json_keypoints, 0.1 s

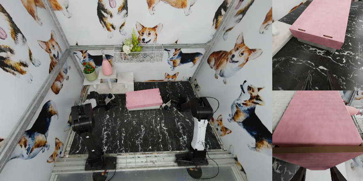R 488 -174 87, 48 87 -11, 1 12 99, 41. L 423 239 91, 33 -82 -47, -93 -38 0, 29. Camera -121 78 895, 65 -3 -76, -4 -100 0
{"right": {"points": [429.5, -278.1, 99.9, 487.2, -177.4, 56.9, 488.0, -170.4, 117.1]}, "left": {"points": [382.6, 336.8, 147.2, 400.0, 229.6, 90.6, 445.3, 248.1, 90.7]}}

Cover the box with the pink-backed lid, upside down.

{"right": {"points": [430.3, -279.2, 91.1, 487.6, -178.7, 49.7, 491.3, -173.1, 102.6]}, "left": {"points": [382.8, 336.9, 147.4, 399.7, 229.6, 90.7, 445.7, 248.2, 90.8]}}
